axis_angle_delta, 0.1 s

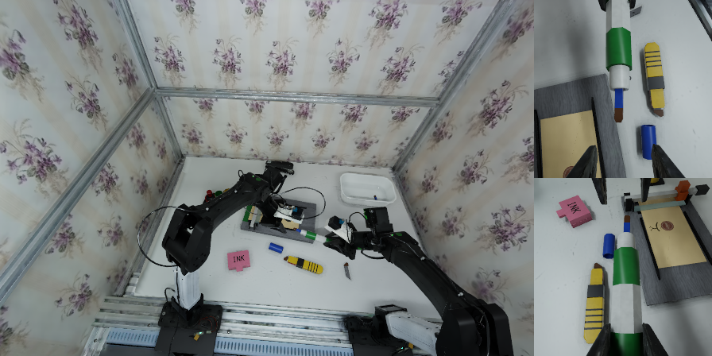R 240 -139 143, 24 74 -63, 95 -31 0, 24. L 283 12 153, -14 -57 -81, -94 32 -7, 46. Camera -127 58 889, 65 4 -76, 7 -100 1

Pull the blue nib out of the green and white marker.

right position: -0.2 -0.1 -0.8; rotation: -0.83 0.10 -0.55 1.2; gripper: 1.3
left position: -0.3 -0.8 0.3; rotation: 0.86 0.44 0.27 5.4; gripper: 4.1
